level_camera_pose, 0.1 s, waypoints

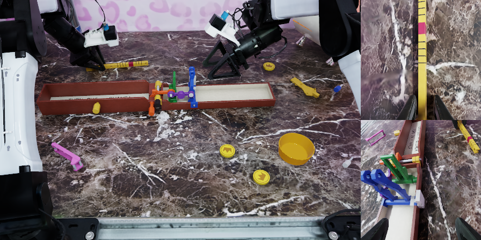R 69 479 653, -85 48 -19, -9 23 97, 78. L -248 523 743, 47 86 19, 12 15 -98, 23. Camera 540, -2 72 70, 100 2 0
R517620413415548481491523597078 L438631436547586519512515402023

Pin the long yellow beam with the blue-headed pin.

R517620413415549481491523597079 L438630436547586520511516402022
